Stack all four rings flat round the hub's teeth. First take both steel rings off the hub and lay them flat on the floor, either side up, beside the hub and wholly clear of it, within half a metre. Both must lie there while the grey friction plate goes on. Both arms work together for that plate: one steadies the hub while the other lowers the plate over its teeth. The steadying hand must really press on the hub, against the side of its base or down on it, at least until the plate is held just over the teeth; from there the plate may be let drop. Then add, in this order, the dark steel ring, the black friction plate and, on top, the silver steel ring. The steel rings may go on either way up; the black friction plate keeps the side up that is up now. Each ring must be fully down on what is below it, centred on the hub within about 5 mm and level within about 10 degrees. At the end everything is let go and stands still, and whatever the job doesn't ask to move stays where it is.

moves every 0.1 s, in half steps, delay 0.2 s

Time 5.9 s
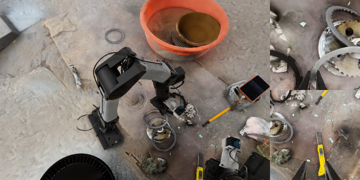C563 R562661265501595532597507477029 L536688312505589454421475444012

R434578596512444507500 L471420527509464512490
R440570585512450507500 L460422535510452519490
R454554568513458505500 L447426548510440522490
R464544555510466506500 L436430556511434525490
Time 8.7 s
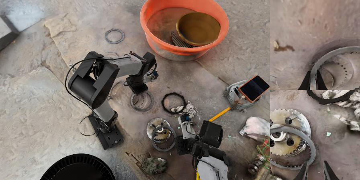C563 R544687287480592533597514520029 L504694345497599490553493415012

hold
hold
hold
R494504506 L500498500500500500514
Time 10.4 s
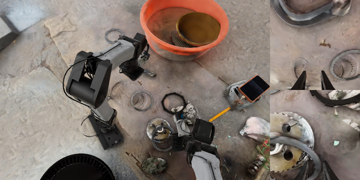C563 R541693291479592534597515521029 L495680365501600496580497440028

R505504498499500497474 L441494628510424499505
R504500500499500497477 L439498628510424499505
R503498502499500497489 L437500632512422500500
R503498502499500497490 L437502632512420500500
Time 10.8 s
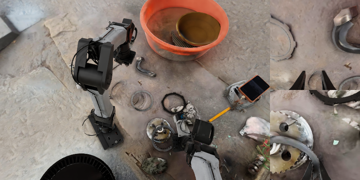C563 R541694291480592534597514520012 L484679385502600501597498475032

R504490500499500497490 L436506629512420500500
R505480496 L435508626510418499500
R507454492 L431514622507418499500
R510430487 L430518619507418499500
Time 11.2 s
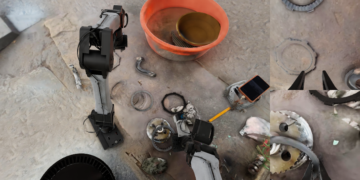C563 R541694291480592533597513520012 L473679407501600510599497514032

R522414478494492494490 L435524601504424500500
R531408474491482488490 L443530585502430501500
R558426450480472482490 L454534557497442501500
R574448422469464478490 L464538539497452501500
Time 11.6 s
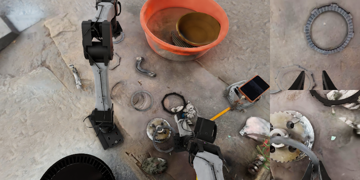C563 R543685289482594530597511522012 L463680427498599516587493550032

R576498410459458475490 L473548515495468502500
R569542411453452473490 L481554505494480503500
R543576428454452476490 L485554503494490503500
R528580447459458479490 L485554505495494504500
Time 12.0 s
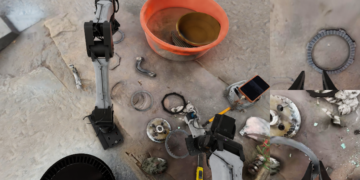C563 R556682281492599515594502535012 L460685433496599516576492564032

R517558466473468482490 L486544504495496504500
R510542478482476487490 L486536501495498504500
R502526488491482492490 L487530499495498504500
R500518491495488497490 L487528499
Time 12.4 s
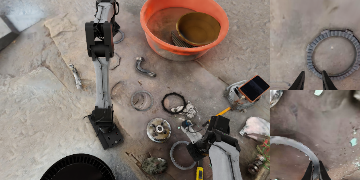C563 R560694274500600497587502550012 L460688433496599515575493566032

R499510490496494500490 L487528499495498504500
R496508491496496502490 L487528499495498504500
R494504490 L488524498
R493504489 L491512500
